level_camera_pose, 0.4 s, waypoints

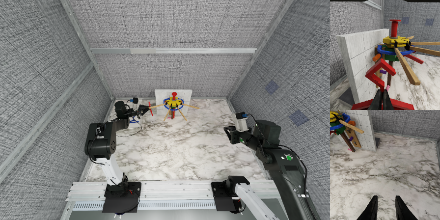R 339 521 304, -20 58 79, 97 0 24, 27. L -111 582 504, 93 0 36, 36 -3 -93, 4. Camera 796, 0 77 64, 100 0 0
R585630326480558579597500524027 L472646376593500536536497407004

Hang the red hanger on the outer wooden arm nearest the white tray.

R585630326480558579597500524026 L472643375593499536536500407000
